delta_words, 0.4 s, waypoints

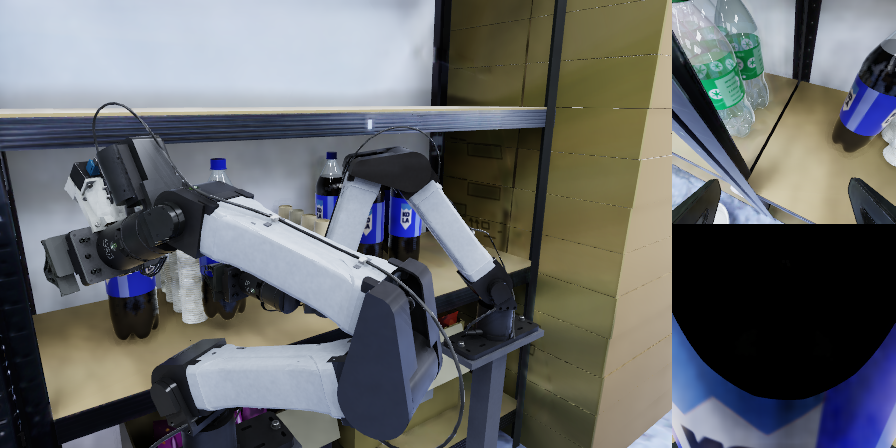R -217 306 836, -75 -6 66, 66 -1 75, 77. L -332 209 581, -77 40 50, 55 0 84, 91. Camera 437, 0 26 97, 100 0 0

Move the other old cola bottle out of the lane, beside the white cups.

R left 61 up 48 near 51 tipnear 2 cw 1 tipleft 9 close 21 L right 1 down 11 near 26 tipnear 2 ccw 7 tipright 4 open 1
